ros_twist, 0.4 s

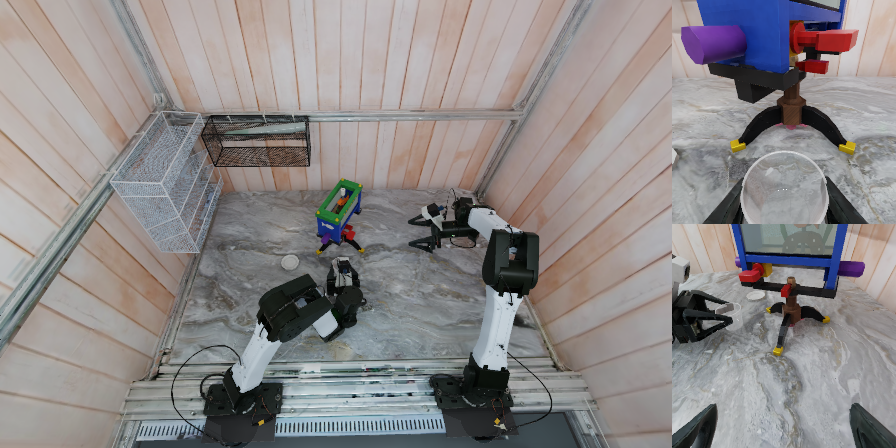R 452 -207 123, 15 94 -30, 99 -17 -3, 92. L 364 36 60, 99 6 -12, 6 -100 -1, 52. Camera -117 59 880, 63 -1 -78, -2 -100 0

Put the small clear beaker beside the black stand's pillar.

right_twist: {linear: {x: 0.000, y: 0.000, z: 0.000}, angular: {x: 0.00, y: 0.00, z: 0.00}}
right_gripper: {position: 0.092}
left_twist: {linear: {x: 0.067, y: 0.008, z: -0.018}, angular: {x: 0.00, y: 0.00, z: 0.00}}
left_gripper: {position: 0.050}
